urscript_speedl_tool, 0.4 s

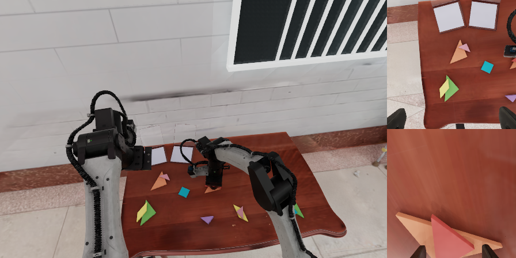R 72 802 456, 0 100 0, 13 0 99, 54. L -203 516 368, -1 89 46, 100 0 2, 94. Camera 824, -2 71 70, 100 2 0

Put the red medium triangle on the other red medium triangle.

speedl(in_tool([-0.002, 0.000, 0.000, 0.00, 0.00, 0.00]), a=5) # right
rq_move(107) # right
speedl(in_tool([0.000, 0.000, 0.000, 0.00, 0.00, 0.00]), a=5) # left
rq_move(0) # left
